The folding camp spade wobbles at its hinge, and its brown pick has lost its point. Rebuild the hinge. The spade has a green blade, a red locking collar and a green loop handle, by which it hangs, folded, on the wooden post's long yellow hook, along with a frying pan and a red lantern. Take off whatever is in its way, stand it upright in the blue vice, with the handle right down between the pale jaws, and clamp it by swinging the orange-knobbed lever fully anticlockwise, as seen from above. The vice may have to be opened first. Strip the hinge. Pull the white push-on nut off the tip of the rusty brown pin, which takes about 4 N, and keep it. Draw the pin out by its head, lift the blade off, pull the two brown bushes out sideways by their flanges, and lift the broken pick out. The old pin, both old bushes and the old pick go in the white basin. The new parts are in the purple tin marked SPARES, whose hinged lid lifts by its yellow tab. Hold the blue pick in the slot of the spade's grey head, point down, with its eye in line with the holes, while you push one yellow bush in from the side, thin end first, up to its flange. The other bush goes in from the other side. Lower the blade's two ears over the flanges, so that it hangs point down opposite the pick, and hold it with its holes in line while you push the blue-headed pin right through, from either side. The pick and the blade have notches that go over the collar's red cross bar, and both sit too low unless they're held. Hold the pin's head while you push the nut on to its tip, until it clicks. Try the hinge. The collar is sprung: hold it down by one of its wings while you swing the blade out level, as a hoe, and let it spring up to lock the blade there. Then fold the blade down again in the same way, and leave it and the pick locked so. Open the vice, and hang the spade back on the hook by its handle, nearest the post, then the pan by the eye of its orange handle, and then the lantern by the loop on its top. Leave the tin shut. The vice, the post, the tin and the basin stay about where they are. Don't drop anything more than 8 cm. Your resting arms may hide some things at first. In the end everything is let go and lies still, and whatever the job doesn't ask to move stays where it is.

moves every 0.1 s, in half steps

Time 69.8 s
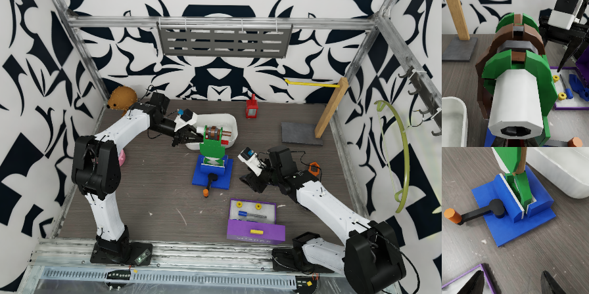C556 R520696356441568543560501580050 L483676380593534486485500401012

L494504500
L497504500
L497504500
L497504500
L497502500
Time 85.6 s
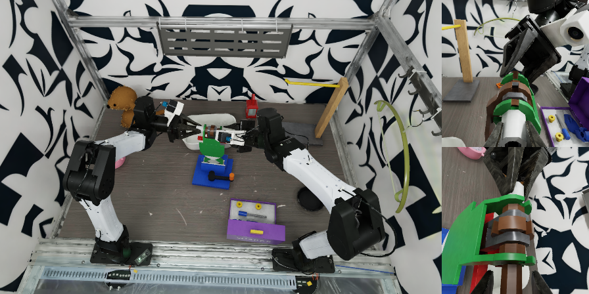C556 R501665380426542552510430571034 L482663382599500484484499401021

L473496500497502500490
L461496505497498500490
L451496509497494500490
L443500511496484501490
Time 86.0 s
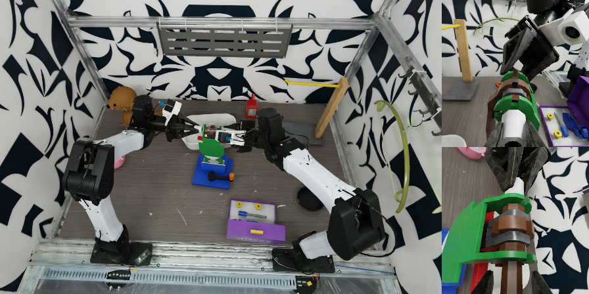C556 R501665380426542552510430571034 L479663382599500484484498401021

L434506514494472503490
L448512496493476507490
L469514477495484510490
L484512464499492514490
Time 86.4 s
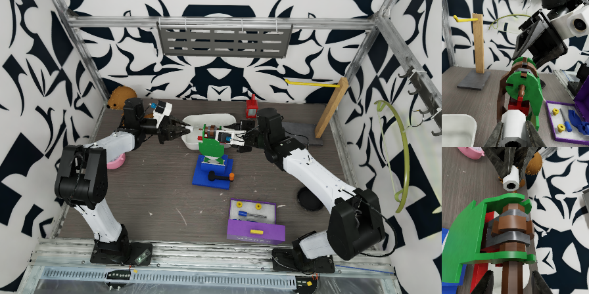C556 R501665380426542552510430571034 L472666383600503495495495400021

L489514458499496517490
L489514458502498523490
L490520456501500526490
L489536446499500538490
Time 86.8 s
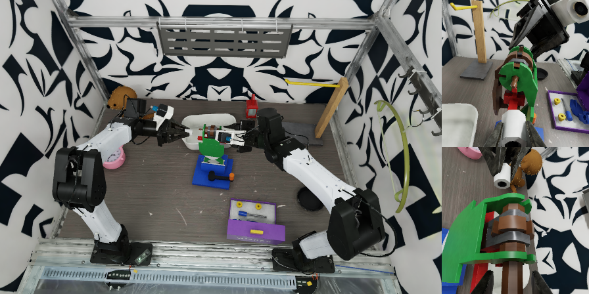C556 R501665380426542552510430571034 L471668381599514497497498400021

L488554436499498550490
L495572429497496562490
L500574428499496571490
L508580425500492578490
